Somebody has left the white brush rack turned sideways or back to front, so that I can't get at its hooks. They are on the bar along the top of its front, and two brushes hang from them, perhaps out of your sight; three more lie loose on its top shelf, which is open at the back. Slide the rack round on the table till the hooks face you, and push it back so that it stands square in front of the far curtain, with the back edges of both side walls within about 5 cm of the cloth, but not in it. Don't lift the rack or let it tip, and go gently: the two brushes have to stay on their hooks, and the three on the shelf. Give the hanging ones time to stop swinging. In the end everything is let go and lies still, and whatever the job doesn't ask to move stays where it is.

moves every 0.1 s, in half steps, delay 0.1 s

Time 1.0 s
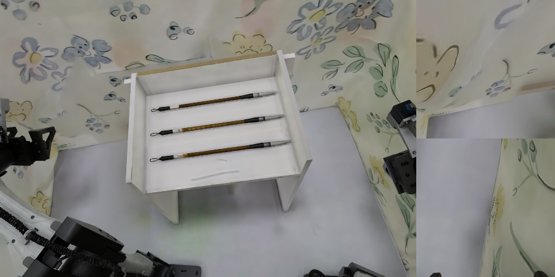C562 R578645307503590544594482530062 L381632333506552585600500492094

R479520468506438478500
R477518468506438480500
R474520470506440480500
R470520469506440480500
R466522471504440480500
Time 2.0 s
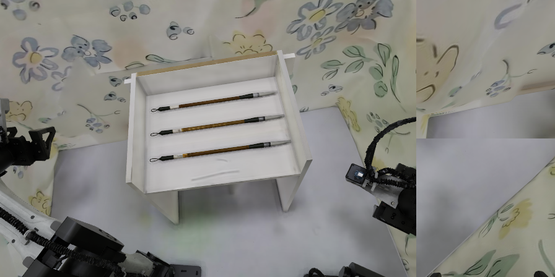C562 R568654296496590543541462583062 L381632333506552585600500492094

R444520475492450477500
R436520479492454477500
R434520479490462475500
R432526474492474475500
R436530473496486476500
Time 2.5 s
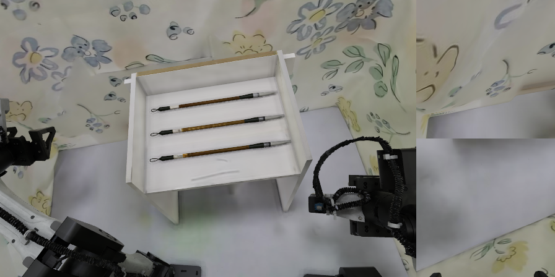C562 R551658293493592537498462593062 L381632333506552585600500492094

R468524479497502482500
R478530478504506480500
R478536474506502476500
R478534474506498480500
R488532481510498477500
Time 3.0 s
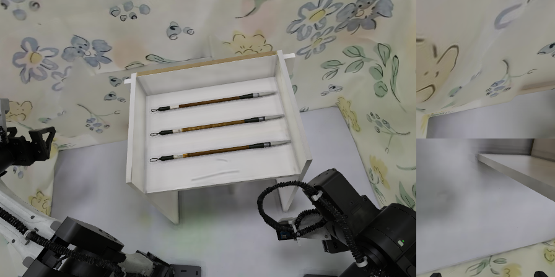C562 R539664286498593537478464591062 L381632333506552585600500492094

R491534483512496473500
R487542483513482465500
R491540489515480463500
R500534502519480461500
R499528510521478464500
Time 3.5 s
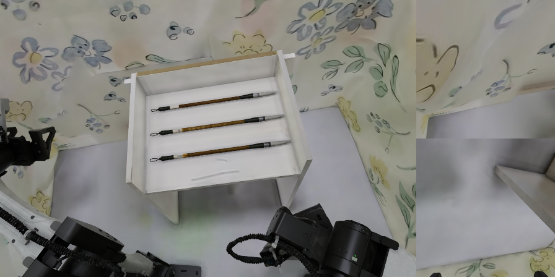C562 R535672283509590542458465584062 L381632333506552585600500492094

R499526518523474464500
R498524522523472464500
R498522526523468462500
R498518528523464460500
R500516530523462460500
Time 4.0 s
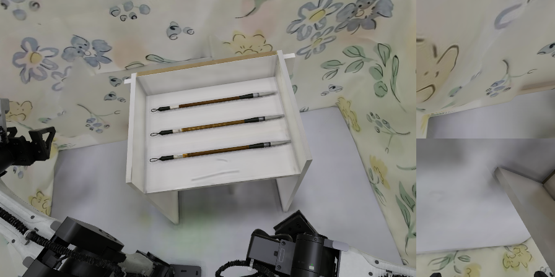C562 R532678285518582554436468570062 L381632333506552585600500492094

R499514532524460458500
R501512534524460456500
R501510534524460456500
R504502526519470465500
R504500524519472467500
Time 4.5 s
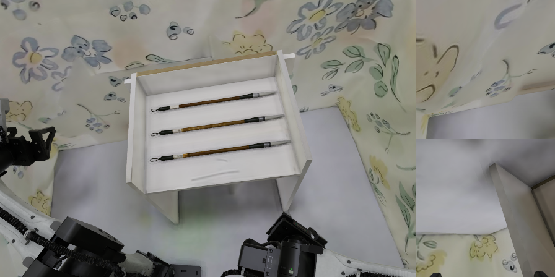C562 R531683289521573565419476553062 L381632333506552585600500492094

R504498522517472467500
R506502521517472465500
R506500521517472463500
R506500523517472461500
R506498521517474463500
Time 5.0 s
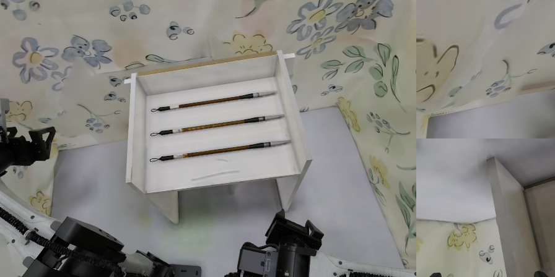C562 R530684293521564574408487537062 L381632333506552585600500492094

R507498517517478469500
R507494515514480473500
R507492511512486479500
R509492507509490483500
R510490505507494485500
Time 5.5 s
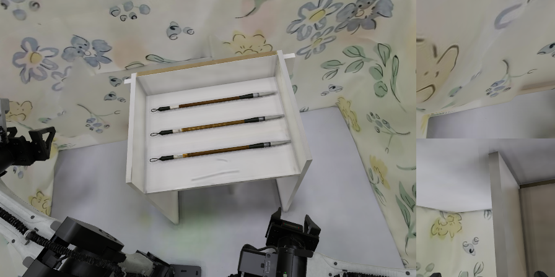C562 R529685295519559579404493528062 L381632333506552585600500492094

R512492503507496487500
R512492503507496487500
R514494503505496488500
R514496501503498488500
R510498499501500492500
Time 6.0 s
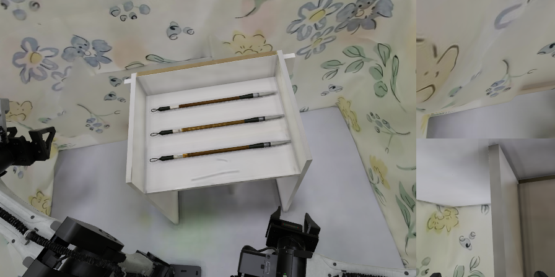C562 R530684295520555581404496526062 L381632333506552585600500492094

R508498499
R506498498
hold
hold
hold
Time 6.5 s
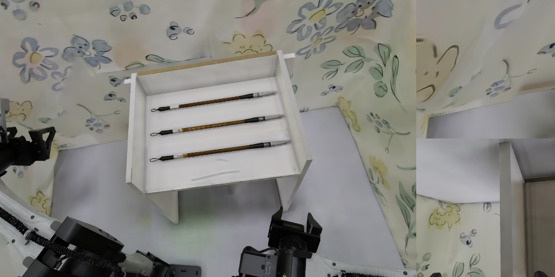C562 R531684295521555581403500526062 L381632333506552585600500492094

hold
hold
hold
R495500514 L500502498498498498460
R492498527 L500506498498496496460
R488498545 L501518492495488486470
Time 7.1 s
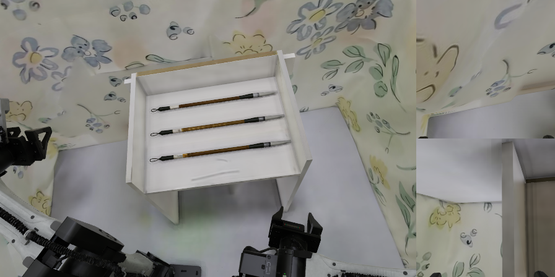C562 R532684296523555580404501527062 L381632333506552585600500492055

R481496559501498508500 L503528486492480477491
R475496560501494510492 L504536478488470469495
R473498558501492510492 L506534474487466465500
R472502548501490508495 L508528473489462467500
R473502538499490510500 L506524472489460467500
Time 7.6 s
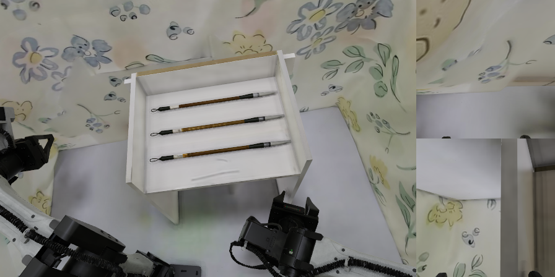C562 R532683307526554580405501530054 L382642330506558581598480507046

R474502526499490510494 L504528470489460465500
R476502520499492510494 L502528472489458465500
R479504514501494510478 L502532470489458465500
R481504510501494510481 L504532472489458467500
R485504507501496510479 L502530472489460467500
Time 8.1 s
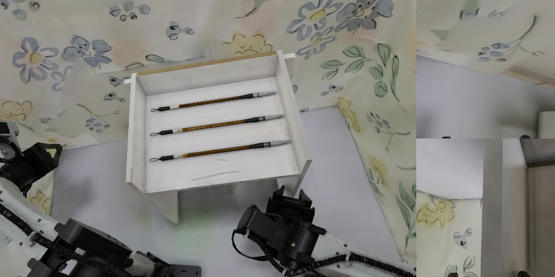C562 R529683309522555580404500527030 L384651325504565576586460531046

R494502505502498506489 L502530472489460467500
R490504501498494504492 L500532472491460467500
R486504497496490504494 L502536472491458467500
R479506490494488503492 L502534472491460467500
R471508484494484505492 L502532474491460467500
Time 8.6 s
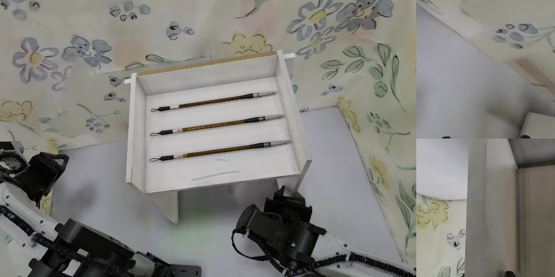C562 R528683310520556580403502523022 L385661321504571570565445552046

R462508475491484507490 L500530474491460467500
R454508470489482509490 L500534474491460467500
R447506462489482509490 L500536474491460465500
R441504457489484511492 L500538474491460465500
R439500457491488511493 L498538472491462463500
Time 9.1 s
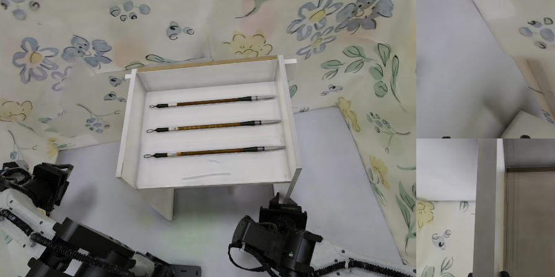C562 R522684304511557581401503512013 L386669317505575566539437568046

R443498461495496512495 L498542472491462463500
R443496465497498514495 L498544472491462459500
R443494465499498514500 L500548472491464457500
R438492467499494514490 L500546472494464455500
R436490469499492512491 L504544470494464455500
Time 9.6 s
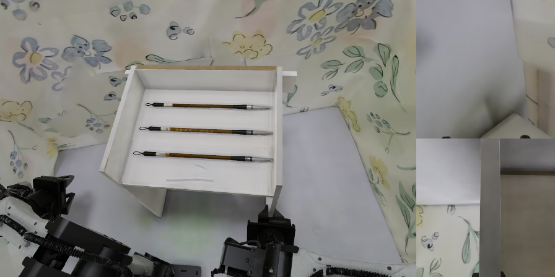C562 R514684297509558581401500512010 L384677311507577563509436577046

R430488470499488512491 L506540470496466454500
R422488470499484512491 L510536473498466452500
R414486469501482512491 L512532471500466450500
R408484468501480514491 L516530471500466448500
R402484470501478514491 L521526470502468446500
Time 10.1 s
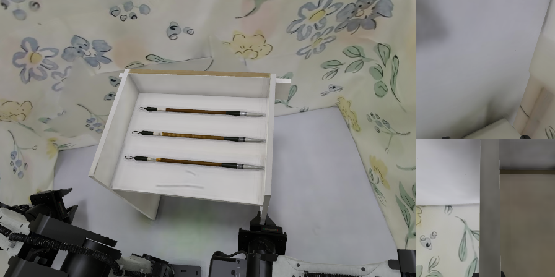C562 R509684294509557582401499512010 L382684305510577563479440577046

R400482472501478516491 L527526468503468442500
R398482476503480516491 L533522467503468440500
R397480478503480516491 L537518465503468440500
R395478483505484518491 L541512465503468438500
R395478487505488518491 L543508465505466438500
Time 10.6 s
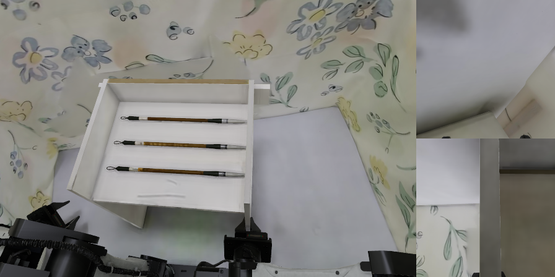C562 R500684291506557582400499508010 L381690297515574566451448570046

R394478495506496521491 L547506466505466436500
R396476502508502521491 L549502466507466436500
R405476504508506523491 L553496468509466437500
R417478507508508523491 L557492470509464435500
R431478508508508523491 L564486473509462435500
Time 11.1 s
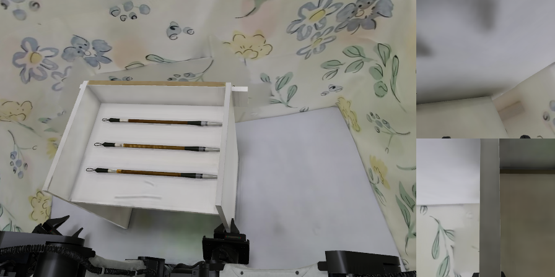C562 R488684291509557582401499511010 L384693289519568571426462556046

R441478507508506523491 L568480475511462435500
R449478508508504523491 L578474478511460437500
R455478508510504523491 L584468483511458439500
R457478509510502523491 L591462489511458443500
R459478509510502523491 L585454497510460453500
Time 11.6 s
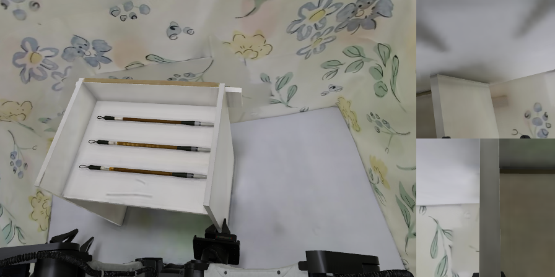C562 R485684291510557582401499513010 L394694282518561577408484535046

R461478509510502523491 L568454504509468461500
R471486508509502519491 L553460508509476467500
R483492509507502515491 L541466511508484471500
R493496507507502511491 L539468511508486473500
R495496508507502509491 L535468511508490475500
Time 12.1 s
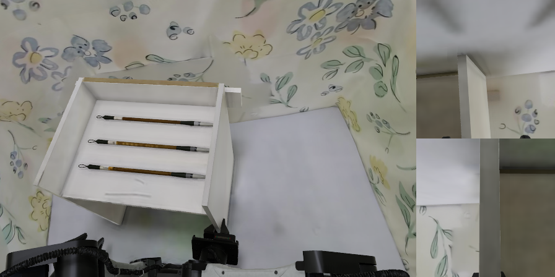C562 R485684291511557582401499513010 L400692281514560579403491523046

R499500508507502507491 L533470511510490477500
R505502508506502504491 L531470513510492477500
R509504507506504502491 L529472512510492479500
R515508507506504500491 L529470512510494479500
R519510508504504500491 L529470512510494479500
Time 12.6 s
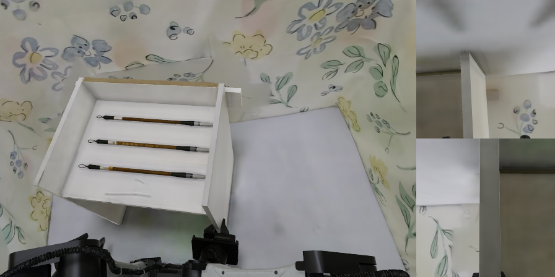C562 R485684291511557582401499513010 L401692281513559580403493521046

R519512508504504498491 L527474510508494481500
R519512508504504498491 L523480508505496482500
R520512506504504498491 L518484505505498486500
R520512506504504498491 L512490503503500490500
R520512506504504498491 L508494503502500494500
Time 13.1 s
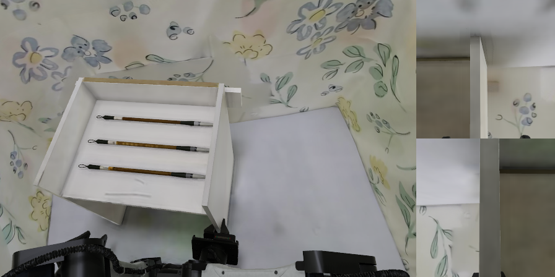C562 R485684291511556582401499513010 L404688282515555582402499519046

R518510505
R518512505
R518510505
R518512505
R518512505
R518512505
R518510505
R518512505
R518512505
R518512505
R518512505
R518510505
R518510505
R518512505
R518512505
R518512505
R518512505
R518512505
R518512505
R518512505
R508506503502502500516
R500500500500500500516 L500500502
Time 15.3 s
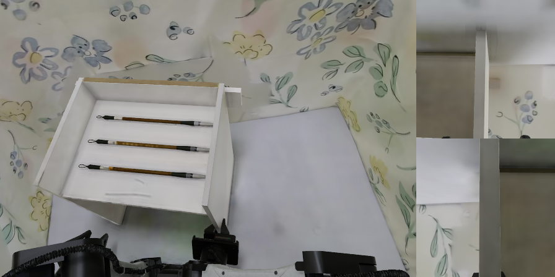C562 R485683291510556582401499513011 L404688282516555582402501519046

R500500498500500500534 L502496504498498502500
R502504496494500496522 L505494508
R503506490494500496512 L507490513498496504500
R503508484493500493500 L507486515498494504500
R502510470493500493500 L505486516498494504500
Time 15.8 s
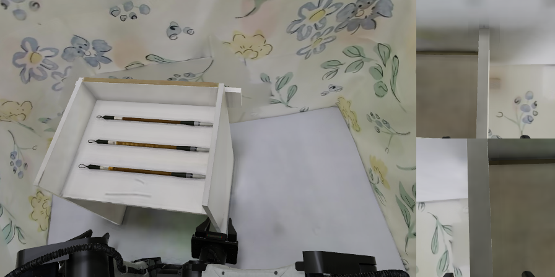C562 R484682291509554584401494515045 L406687283515555582402501518046

R501512458493498489500 L503488514498494504500
R504514446493498485500 L501492512498496504500
R511516443493500483500 L499492510
R515514443493502483500 L500494522
R519514443493504483500 L501494534500496504500
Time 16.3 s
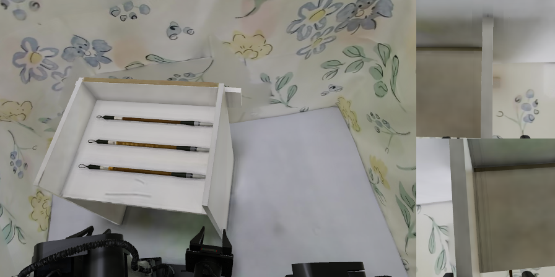C562 R480682283505553585401491512045 L407685285514556581401501516046

R534514451489508487516 L504494550500496506500
R550518456483510493516 L499494558502494506500
R574516460476512500508 L493494558502492506500
R591514461471512508500 L487496555504490504500
R601502468469514516500 L482496545504488504500
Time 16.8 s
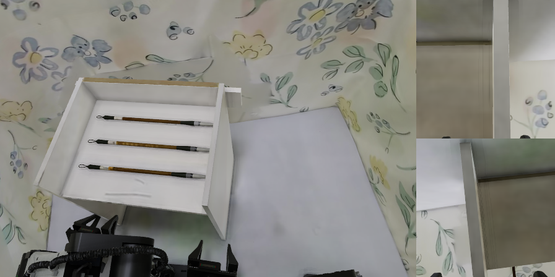C562 R485684276505555583402487514061 L411685295515557580402499519046

R592496475466514523500 L481494537504490504500
R585500491466516527500 L478492526504490504487
R584508501468514525500 L480492520504492504487
R581512513468516525500 L483492515503494506478
R578514522468516525500 L485492511505496506484
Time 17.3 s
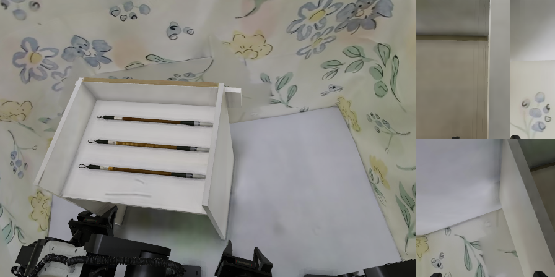C562 R501679277498565576408469524061 L410685300513558581401502515026

R574516530466516525500 L487492509505498508474
R571520534466514523500 L489492507505498508481
R565522535466510521500 L503494506502502500491
R559524535468508521500 L511494507502506498491
R553524536470504524500 L519496508500512496491
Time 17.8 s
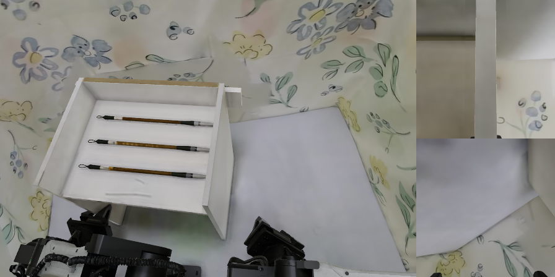C562 R518678288498573569423455545061 L409685300512557581401499515010

R547522536472500526500 L527496508500516494491
R541520537476498528500 L537496513501522492491
R531518537477494530500 L547498516499528490491
R523518540481490533500 L561498519499536488491
R517518543483488537500 L571498520497540488491
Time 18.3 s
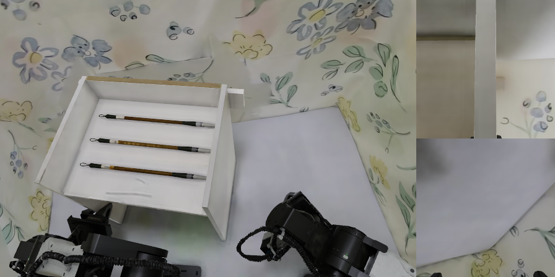C562 R533679299499577563440449562061 L410685301516557580402500520010

R512514545489484539500 L573498520497542488491
R506510549492482544500 L575498520497540490491
R481504533497474536500 L561498511497532490491
R479500538501474538500 L561498511497530490491
R484500545503476540500 L561498513497530490491
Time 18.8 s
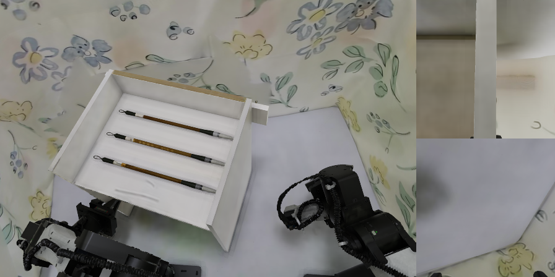C562 R546681309493580559457444571061 L416685307531557577407500537010

R489500539503482534500 L553498510497526492491
R490496547507480537500 L559498513497528492491
R492490553511480541500 L559498515497528492490
R494486548513482537500 L551498510497524492490
R491480555515482539500 L553498514497526492490
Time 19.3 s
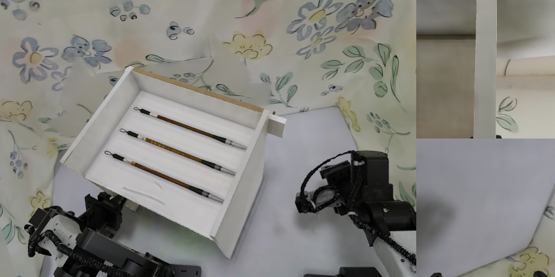C562 R556686316487582555474443578061 L423685310541557572413500549010

R491472563519482542500 L553496516497526492490
R504468577522488546500 L560496523497530492490
R505470581524490548500 L564496527497534492490
R494466580526490548500 L564496527497534492490
R490464579526490548500 L562496529497532494490
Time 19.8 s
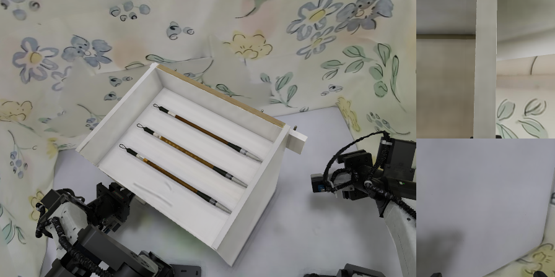C562 R563688326475579556491440580061 L430685316552556564422501562011

R480462579526492548500 L562496529497530494490
R476462576524494550500 L562496529497530494490
R468462574522496550500 L562496531498532494490
R464462569520496550500 L562496533498532496490
R461460565520496550500 L561494537498532496490
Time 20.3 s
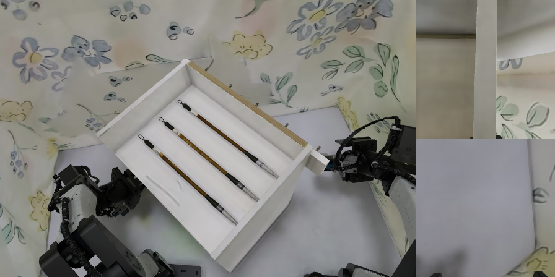C562 R564689338463570561509438578061 L439685323563556554435501576011

R455460561518496550500 L563494537500532496490
R451458556518496552500 L563494539502532496490
R447458554518494552500 L563494541502532498490
R442456549518490552500 L565492543502534498490
R442456545516488551500 L565492545504534498490
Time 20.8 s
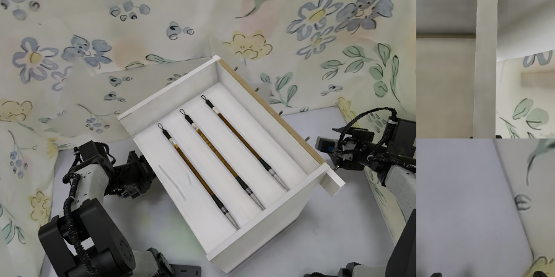C562 R561690346455561565529441576061 L450685331572556541450501587011

R442454541516486551500 L562492547504534498490
R445452538516484549500 L562492549506534500490
R445452532514482549500 L560492555508534501490
R446450528514482549500 L557492559510534503490
R446450524514480549500 L551494560512534503490
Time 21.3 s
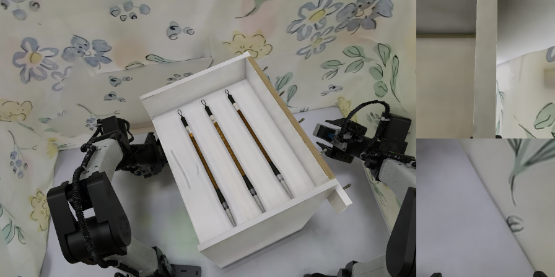C562 R556689353445550567545450574061 L460685341579556526468501595010

R444450522514478549500 L547494558512532503490
R445450516512476549500 L540498549512532505490
R447450514510474547500 L537500543512534505490
R447446510510472547500 L532504531509534507490
R447446506510472545500 L527508518507536507490
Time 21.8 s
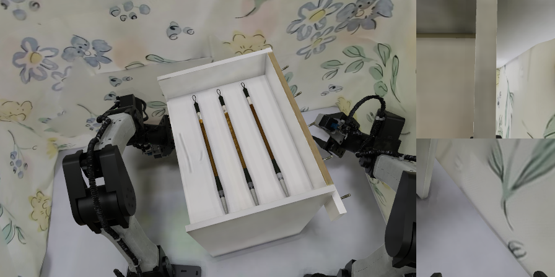C562 R551687357435537566555464575061 L467685351582556513484501599010

R448448500510470545500 L522512504505536508490
R448448496509470543500 L517516493503538510490
R450450494507468543500 L513518485501538510490
R453450490507466541500 L510520477501540512490
R455450488505466539500 L508522471499540512490
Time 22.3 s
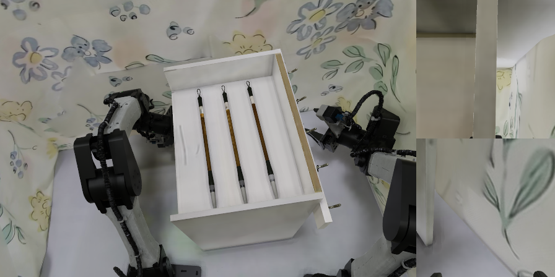C562 R546684360426524563559479578061 L469685354583555502496502600011

R457448486505464537500 L507522466499540512490
R457446482505462535500 L505522464499538512490
R459448481503462534500 L503522462499536512490
R462452477502462530500 L503522462499532512490
R464454473502460528500 L501522464499528512490
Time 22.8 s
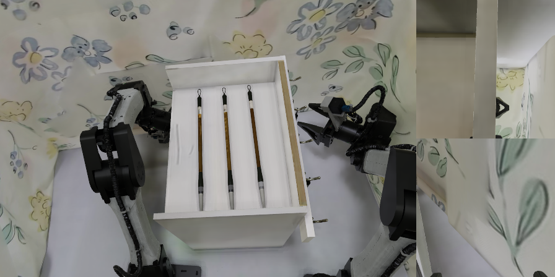C562 R543680362419512557557494582061 L470685354583555495505502600011

R468458471504462522500 L501522466499526512490
R470464469505464516500 L501520468499524512490
R472472470507468511500 L502518476501516510490
R474478470510470505500 L499516482501508508490
R478486470510474501500 L499512490503502506490
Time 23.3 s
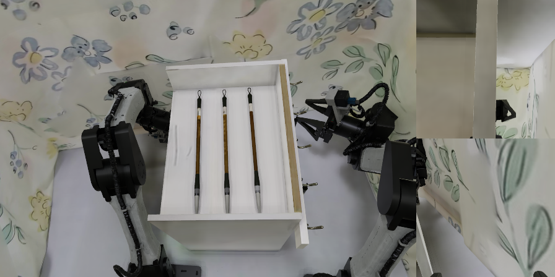C562 R541674362414502550550505586061 L470685354583555493508502600011

R480492470510476499500 L498510494504498504490
R480494472510476499500 L498506500504492502490
R482494472510478497500 L498504504504488502490
R484498475508480497500 L496506504504490502490
R488500479506484498500 L496506504502492502491
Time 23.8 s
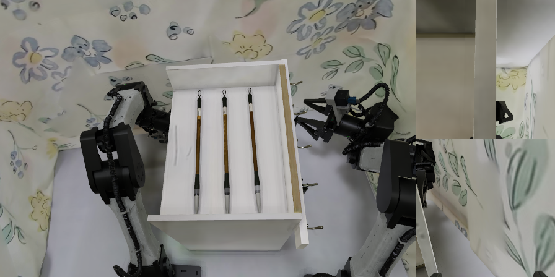C562 R540673361411500546546504588061 L470685354583555496505500600010

R491500483506488498500 L496504504
R495500490504492498500 L496504504
R496502496 L496504504
R500500500 L496504504
R500502502 L498504504
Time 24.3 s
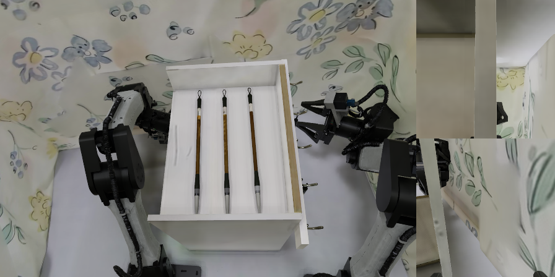C562 R538673358408500540540500592061 L470685354583555497504499600010

L496504502
L496504502
L496504504
L498504502
L498504502
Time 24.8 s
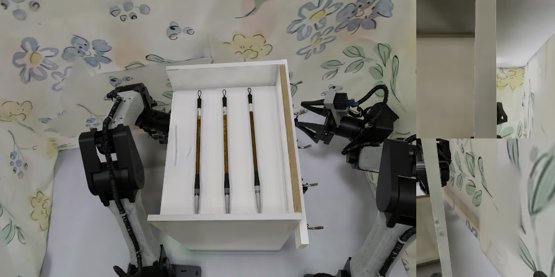C562 R538673358408500540540501592061 L470685354583555497504499600010

L498504502
L496504504
L498504502
L498504502
R489500493500496500500 L498502502500498502516
